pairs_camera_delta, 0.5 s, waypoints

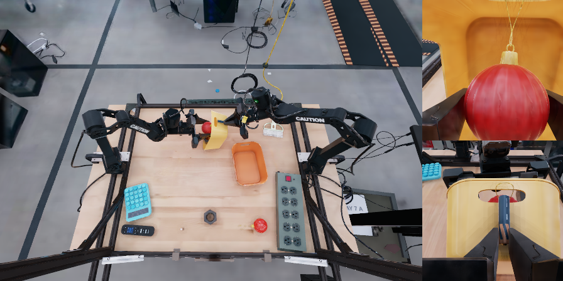R 69 -81 844, -89 20 41, -1 -91 42, 9. L -13 -58 902, 95 -3 30, 14 91 -39, 60. Camera 924, -1 -41 -91

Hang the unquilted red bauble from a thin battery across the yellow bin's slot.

R: position x=-18 y=-3 z=-8 rotation rx=-0.1 ry=+0.0 rz=+0.0 grip=-9 | L: position x=+0 y=+0 z=+0 rotation rx=+0.0 ry=-0.1 rz=+0.0 grip=-40
